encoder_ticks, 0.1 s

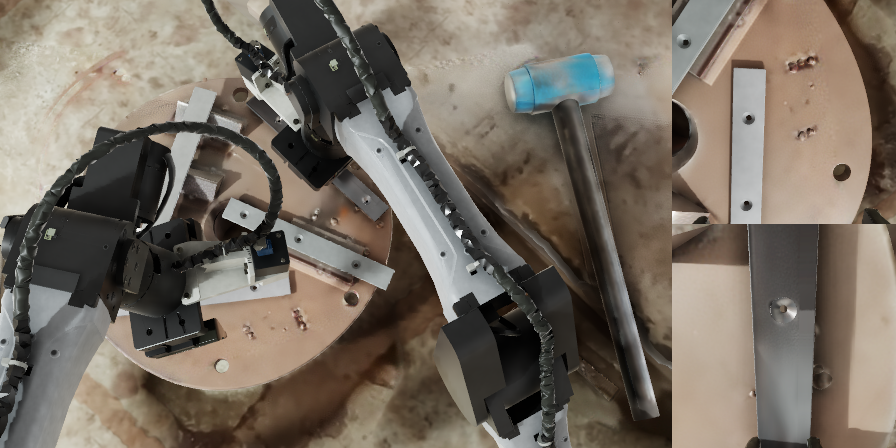R joints 29 136 131 -79 -4 -17, 420 15 101, 6 12 -99, 72 -69 -4, 21. L joints -12 86 75 -73 19 64, 259 117 164, 3 -35 -94, -98 -20 5, 66. Camera 87 0 1049, 27 0 -96, 0 -100 0
2376,3594,3543,1149,1997,1856,21,1909,3023,2903,1213,2269,2782,66

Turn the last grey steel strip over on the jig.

2351,3496,3497,1145,1905,1893,0,1939,3010,2882,1245,2401,2696,66
